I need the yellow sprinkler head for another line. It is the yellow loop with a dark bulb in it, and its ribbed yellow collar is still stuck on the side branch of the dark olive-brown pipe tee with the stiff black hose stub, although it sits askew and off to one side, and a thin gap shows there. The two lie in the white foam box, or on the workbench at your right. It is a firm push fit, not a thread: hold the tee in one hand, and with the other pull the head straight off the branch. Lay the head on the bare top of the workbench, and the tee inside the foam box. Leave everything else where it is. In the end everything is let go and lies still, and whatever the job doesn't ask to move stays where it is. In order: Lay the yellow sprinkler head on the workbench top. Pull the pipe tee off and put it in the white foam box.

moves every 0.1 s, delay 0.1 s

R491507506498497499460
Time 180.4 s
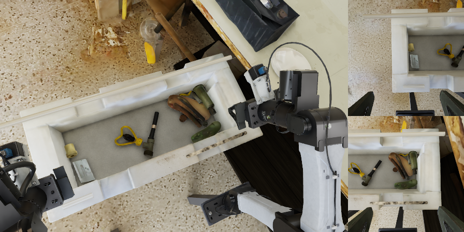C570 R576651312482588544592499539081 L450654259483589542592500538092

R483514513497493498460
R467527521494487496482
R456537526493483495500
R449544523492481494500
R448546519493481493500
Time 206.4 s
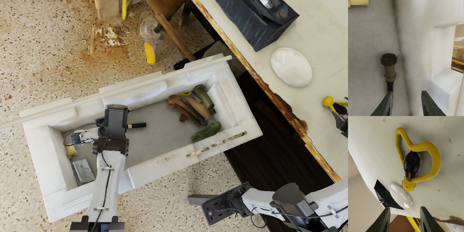C570 R635630309502569572466568435043 L476709309474584547478448582041

R495487498504499498500 L496478500
R496489499503499498500 L498484500
R497491500503499498500 L500488499
R498494501 L500489499
R498495501 L500489499
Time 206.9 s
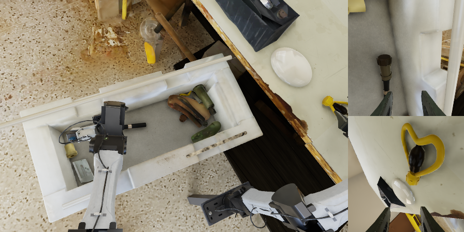C570 R635628309502568574467570437043 L475707309473584547478447582041

R498495500 L500489499
R498495500 L500490500
R499496500 L501494500
R500497500
R500498501
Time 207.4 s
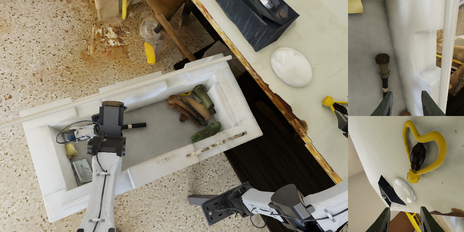C570 R634627309502567575468571438043 L475704309475584549480446582041

hold
hold
hold
hold
hold
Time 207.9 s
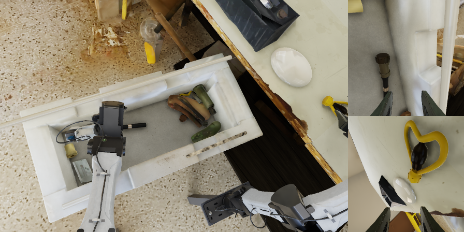C570 R634627309503566575468572438043 L475704309475584549480446582041

hold
hold
hold
hold
hold
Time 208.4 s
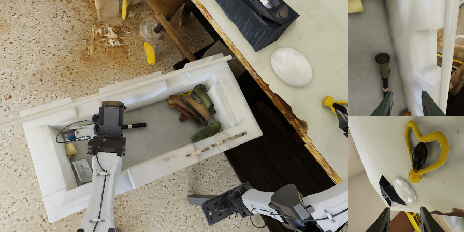C570 R634627309503566575468572438043 L475704309475584549480446582041

hold
hold
hold
hold
hold
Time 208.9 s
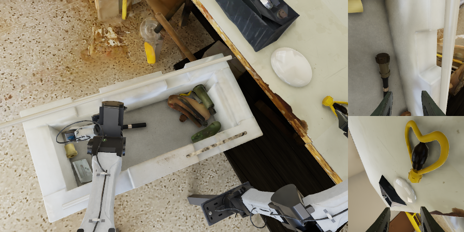C570 R634627309503566575468572438043 L475704309475584549480446582041

done
